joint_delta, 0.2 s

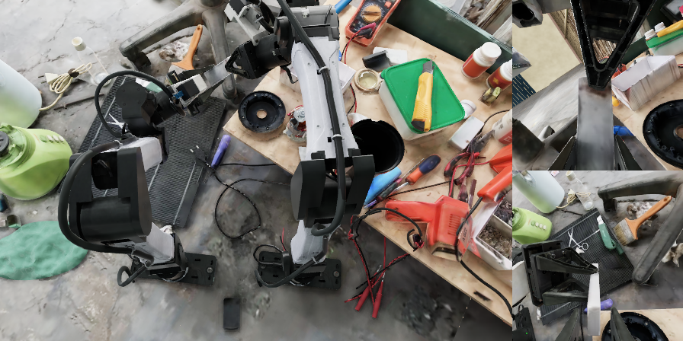R joints 11 105 108 -70 -43 -26, 392 11 267, 22 72 -66, 72 -58 -38, 26. L joints 13 95 37 65 64 25, 393 58 224, 58 -82 5, -68 -51 -52, 32. Camera -43 -43 842, 33 0 -94, 3 -100 1

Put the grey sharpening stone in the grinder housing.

R501502502500500501484 L500500500500500500489
